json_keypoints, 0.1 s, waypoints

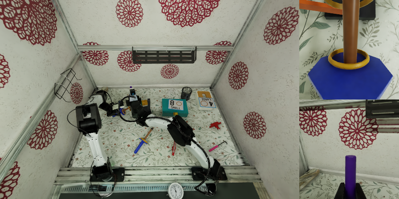R 474 176 236, 97 24 9, 24 -97 -4, 12. L 420 303 53, 11 -48 -87, -97 -23 0, 19. Camera -127 54 885, 64 -1 -77, -1 -100 0
{"right": {"points": [357.5, 147.1, 226.0, 469.6, 191.4, 236.9, 477.5, 160.0, 235.6]}, "left": {"points": [406.8, 360.5, 157.2, 401.3, 298.2, 53.0, 439.2, 307.0, 53.0]}}

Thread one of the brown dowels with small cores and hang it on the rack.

{"right": {"points": [356.2, 152.9, 215.5, 470.4, 190.6, 222.0, 475.1, 171.1, 221.9]}, "left": {"points": [406.8, 360.2, 157.4, 410.6, 300.2, 53.1, 430.0, 304.7, 53.1]}}
